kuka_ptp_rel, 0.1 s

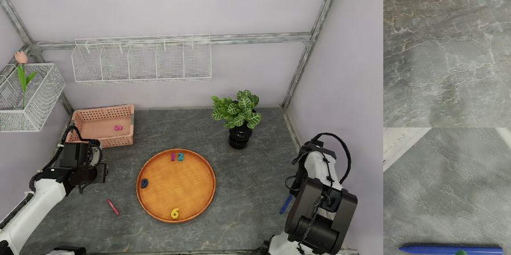R joints -29 88 60 -62 13 102, 201 -461 82, -13 -20 -97, -76 65 -3, 36. L joints -5 68 46 -34 1 0, 306 274 132, 55 -6 -83, -10 -100 0, 44. Camera -121 -68 876, 64 0 -76, -2 -100 -2

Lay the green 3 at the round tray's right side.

R: PTP_REL {A1 2.69, A2 -1.39, A3 -0.90, A4 0.12, A5 -1.19, A6 -7.91}
R: GRIP(31.9)
L: GRIP(42.7)
